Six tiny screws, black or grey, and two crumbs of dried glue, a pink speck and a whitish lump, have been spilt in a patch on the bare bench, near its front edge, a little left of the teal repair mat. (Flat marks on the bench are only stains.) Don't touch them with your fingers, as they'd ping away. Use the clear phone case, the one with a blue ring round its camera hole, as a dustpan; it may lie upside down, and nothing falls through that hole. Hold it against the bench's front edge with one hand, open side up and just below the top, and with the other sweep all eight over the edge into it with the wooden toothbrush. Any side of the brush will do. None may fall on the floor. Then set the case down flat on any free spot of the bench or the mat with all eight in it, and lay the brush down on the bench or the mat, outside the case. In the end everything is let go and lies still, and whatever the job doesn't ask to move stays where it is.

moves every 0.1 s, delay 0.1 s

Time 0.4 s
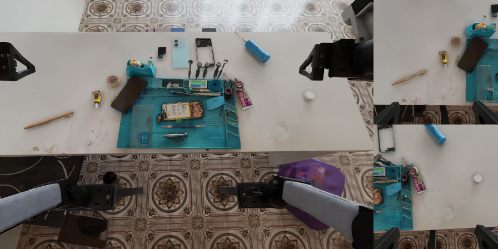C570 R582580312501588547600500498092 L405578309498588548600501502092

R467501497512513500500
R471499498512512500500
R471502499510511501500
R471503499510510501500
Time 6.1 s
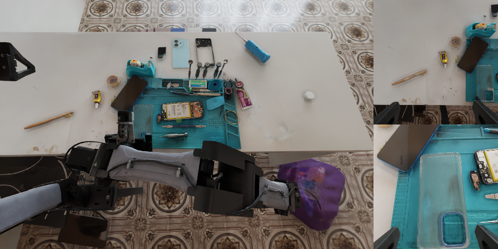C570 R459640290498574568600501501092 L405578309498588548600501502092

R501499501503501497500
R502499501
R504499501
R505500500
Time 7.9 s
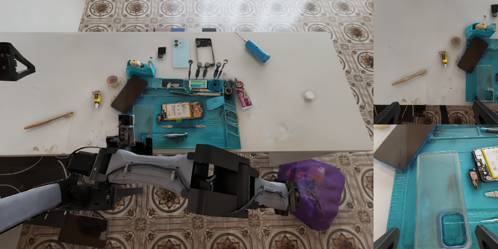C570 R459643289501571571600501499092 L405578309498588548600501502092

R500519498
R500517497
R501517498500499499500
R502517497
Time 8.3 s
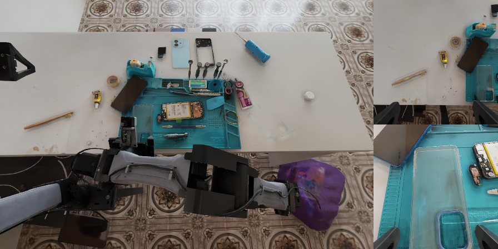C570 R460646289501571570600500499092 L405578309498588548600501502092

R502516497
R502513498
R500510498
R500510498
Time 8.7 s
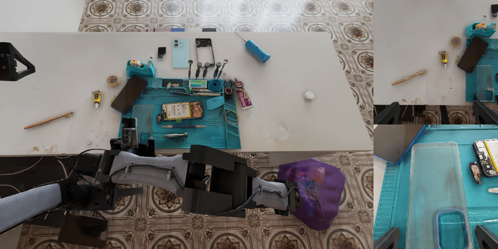C570 R461648289502571570600499499092 L405578309498588548600501502092

R500510498
R500510498
R500508498
R499505499
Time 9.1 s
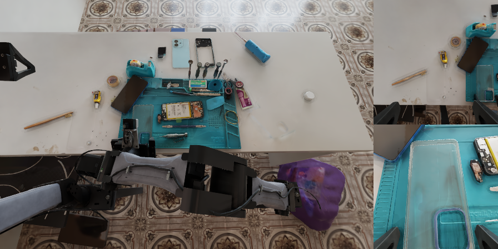C570 R461649288502571570600499499092 L405578309498588548600501502092

R499502499
hold
hold
hold
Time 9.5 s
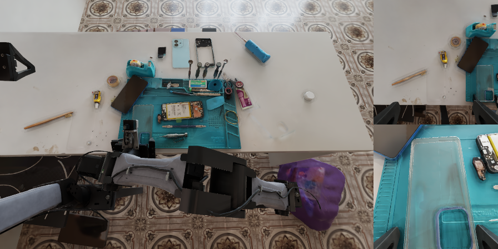C570 R460650288501571571600500499092 L405578309498588548600501502092

hold
R501500500499500499481
R501500500499500499481
R501500500499500499490
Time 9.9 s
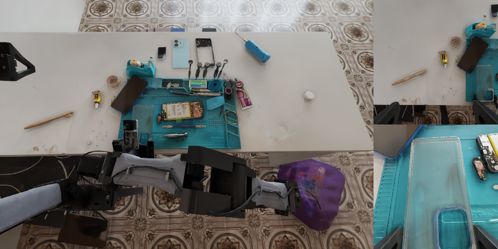C570 R460650288501571571600500499084 L405578309498588548600501502092

R501500500499500499494
R501500500499500499494
R501500500499500499494
R506497499499500496504 L503496509505505501500
R512494498499500493500 L506492519511509502500
R508481498499497494500 L513493525515516502500
R504469499499495496500 L522494528518521502500
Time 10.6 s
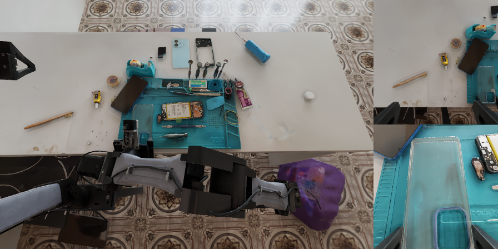C570 R461650288501571571600499499079 L405578310498587549600502501092

R497456501499488500500 L529493527520525502500
R491443504500482504500 L533491525522527502500
R490444504500484507500 L526488519519521502500
R495442507500482510500 L526488519519521502500
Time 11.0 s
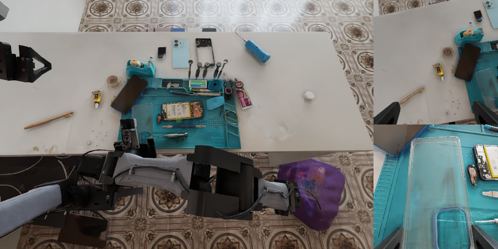C570 R463645287500571570599491510079 L411582317507581558598505481092

R505446510499479510500 L527488520520522502500
R508456510499483508500 L524490516517519501500
R510454513499482510500 L525489514517519501500
R509454511499481511500 L526488514518520501500
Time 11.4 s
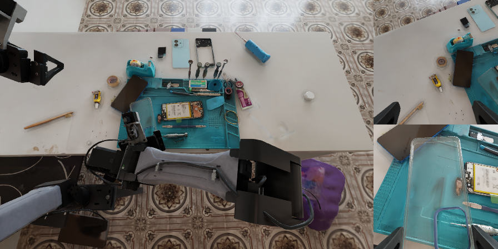C570 R469637288491573568596489525079 L415583320515576564594509468092

R515460508499480509500 L526488512518519501500
R516457510499479510500 L528488512519520502500
R516456509499477511500 L530488512521522502500
R512461506499479510500 L527487510519520502500
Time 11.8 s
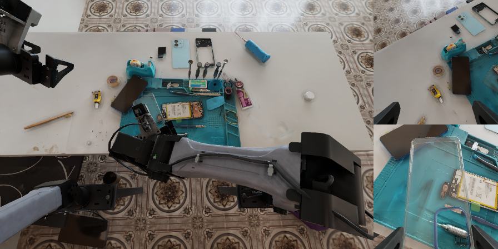C570 R479631291480576562590489543079 L421585324524569568587515454092

R513461506499477511500 L529487509520521502500
R515463505499474511500 L531486510522522502500
R511468503499478511500 L528486507519519502500
R512465503500476512500 L529486506521520502500
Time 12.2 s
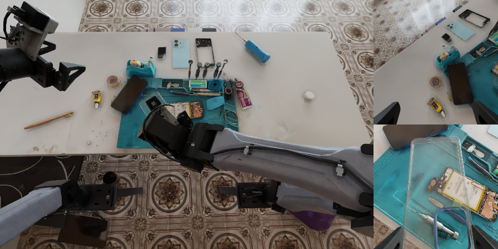C570 R490627294470579554581491558079 L428588326534562571578523442092

R513464501500472513500 L531485506523521502500
R508470498500477512500 L526486503519518502500
R512466500501476513500 L528485502521519502500
R515467497501472512500 L530484502523521502500
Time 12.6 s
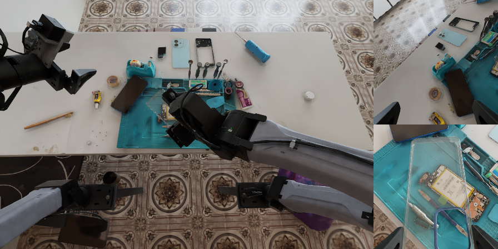C570 R499622296460580545570495571079 L434590327543554572569532435092

R525468497500469512500 L535489499525524503500
R530465500502469512500 L537489498527525503500
R524467496502467512500 L537486497529525503500
R519470492503465511500 L537484495530525503500
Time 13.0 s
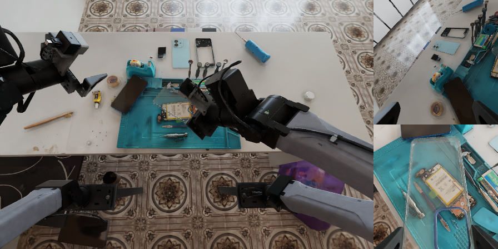C570 R508618300450579536558499582079 L440593328553547571557542429092

R514471491503465511500 L536482493531525503500
R509465493505466513500 L536484491531525503500
R505464495505466513500 L535486489530525503500
R504469494504467512500 L535489488530524503500
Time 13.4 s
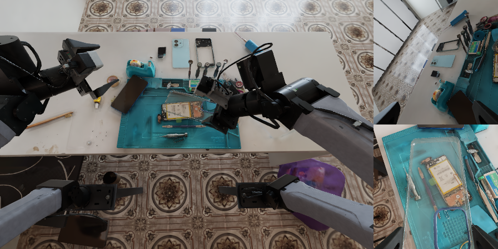C570 R520616302441579519534502594079 L450594326568533566538561431092

R503473492503467511500 L534492487529524503500
R503474490503468512500 L533496486528523503500
R501473494503472512500 L531496484529523502500
R501473498503476512500 L530496482529522502500
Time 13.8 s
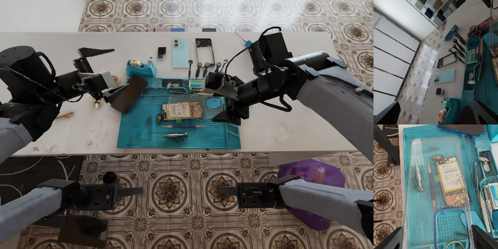C570 R524614303437578502508503600079 L459596323579522557523577440092

R498474506503484511500 L529496479529522502493
R496474511503491511500 L529496478530522501493
R494476507502495511500 L527497476530522501489
R493477502502497511500 L526499475530521501492
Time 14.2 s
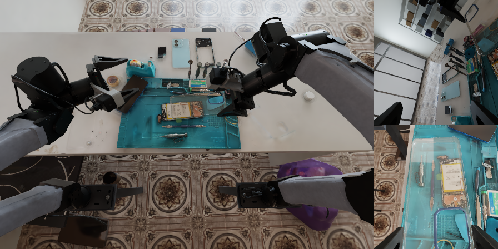C570 R526613307437577494494503600079 L467598319588512546511589455085

R493478498501498511500 L525499473530521501486
R492478498501499511500 L524500472530521500490
R492478498501499510500 L522502471529520500485
R492478499501499510500 L519504471527519500489
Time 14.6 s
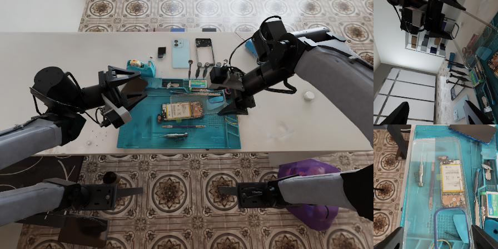C570 R526613307436577493492502600079 L473600314594505533504596473070

R493479499501499510500 L514500476522515500494
R494484498501500508500 L512501480518513500493
R495489497500500506500 L511504483514511500493
R496492497500500504500 L510508484510510500500
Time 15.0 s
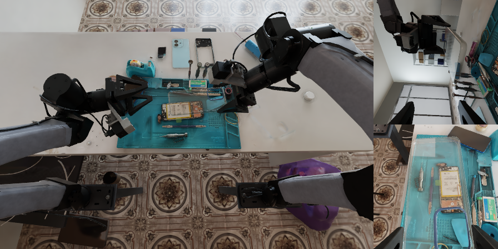C570 R525609308432573493492501600079 L477602309598500521501600493057

R498494498 L509509485507509501500
R499495498 L506506487506507500500
R500497499 L506506489503506500500
R501498499 L506510491500505501500
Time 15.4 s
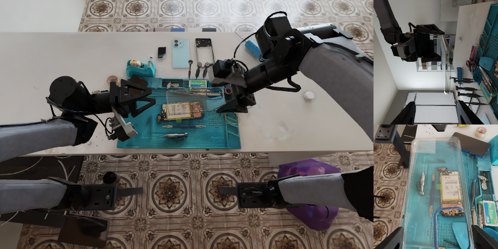C570 R524608307429570492491502600079 L480604306599500514500600500053

L506511491498505501500
L506511491498505501500
L504509492498504501500
L503507492499504501500
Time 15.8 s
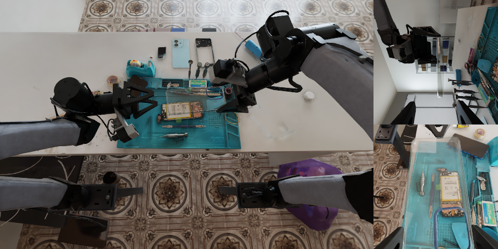C570 R524607307429570493491501600079 L481606305599500512500600500053

L502505493500503501500
L502505493499503501500
L502505493499503501500
L502505493499503501500
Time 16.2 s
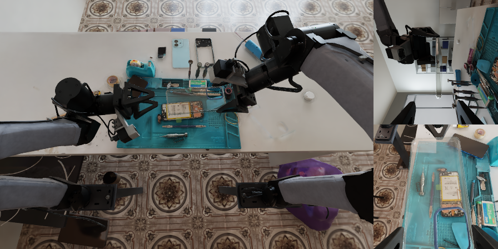C570 R524607307429570493491501600079 L481606305599500512500600500053

L502504494499503500500
L501503496
L501502498
hold
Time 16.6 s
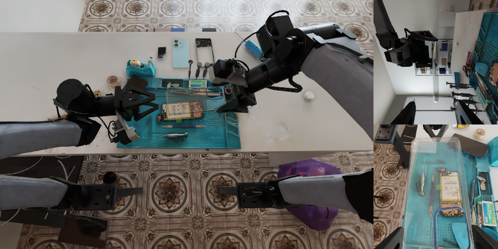C570 R524607307429570493491501600079 L482607304600501510499600500053

hold
hold
hold
hold
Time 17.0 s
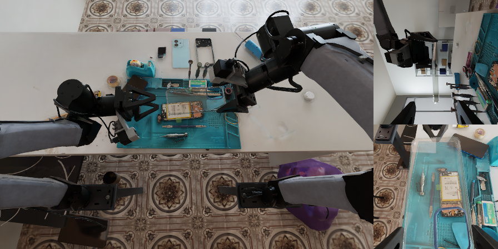C570 R524607307429570493491501600079 L482607304600500509499600500053

hold
hold
hold
L502501504499498501500
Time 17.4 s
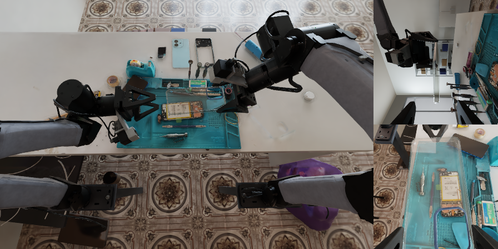C570 R524607307429570493491501600079 L482607304600500509500600500053

L504501507499496501500
L510501508499496501500
L515501509499495501500
L513500511500495501500
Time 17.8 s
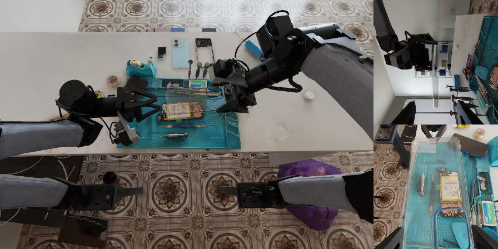C570 R524607307429570493491501600079 L484607302600501507500600499053

L512499513500495500500
L511497515501495500500
L512496514502495500500
L511494513503496500500
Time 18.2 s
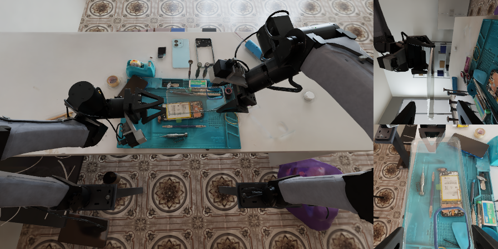C570 R524607307429570493491501600079 L488609302600501507499600497053

L510494512503496500500
L509495511502497500500
L510495509502498500500
L508495509502498500500
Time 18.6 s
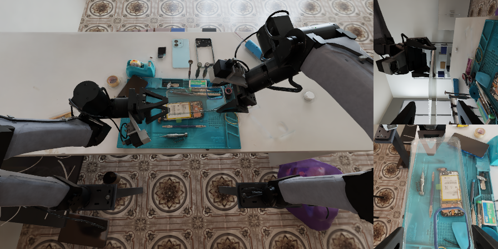C570 R524607307429571493491501600079 L491608302600501506499600497053

L505496510502497500500
L503496511502496500500
L502496512502496500500
L502496512502496500500
L502496512502496500500
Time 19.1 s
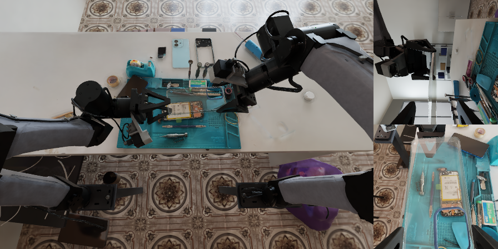C570 R524607307429571493491501600079 L492608301600501505499600498053

L501496510502496500500
L501499506
L500500503
hold
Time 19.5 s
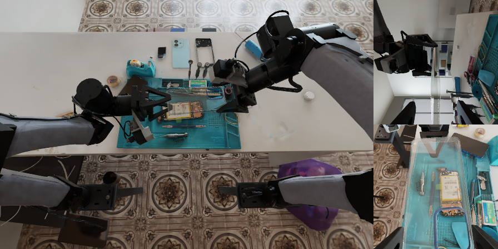C570 R524607307429571493491501600079 L492608304600501509499600499053

hold
hold
hold
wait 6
L500498499500501500460
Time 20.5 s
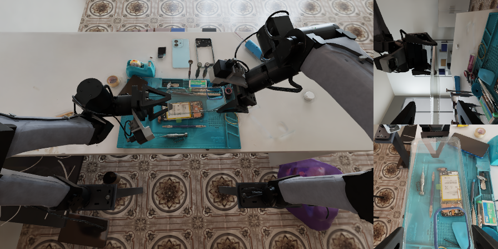C570 R524607307429571493491501600079 L492608304600501509499600499053

L500499499500501500460
L500499499500501500466
L500499499500501500487
L500499499500501500493
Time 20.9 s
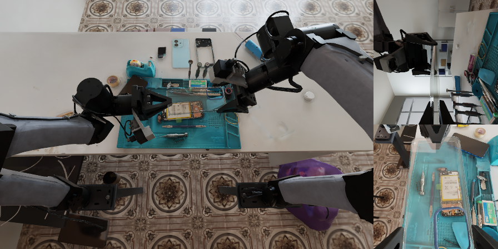C570 R524607307429570493491501600079 L492608304600501509499600499008

L500499500500500500493
L500499500500500500493
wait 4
R499500500500499500514
R499500500500499500513
R499500500501500500510
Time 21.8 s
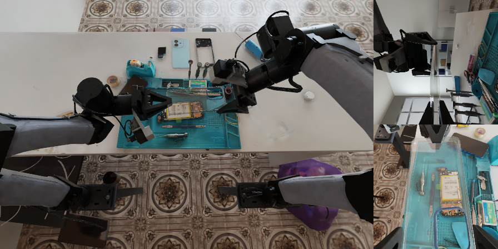C570 R524607307429570493491501600082 L492608304600501509499600499008

hold
L500498499
L499498500
R504498494499497499500 L500498499
R508496487496495499500 L500498499
R516489486496495499500 L499498500
R522481491498496500500 L499498500
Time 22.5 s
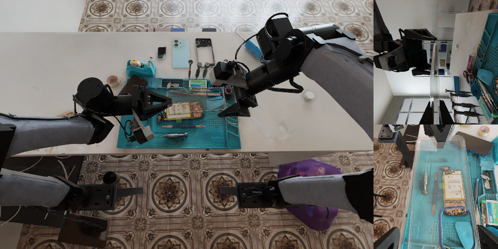C570 R524607306430571491490503599091 L492608304600502509498600498008

R526474497 L499498501
R525472500500498501500 L499499502
R520477507501499501500 L499499502
R516483511502501501500 L499500502
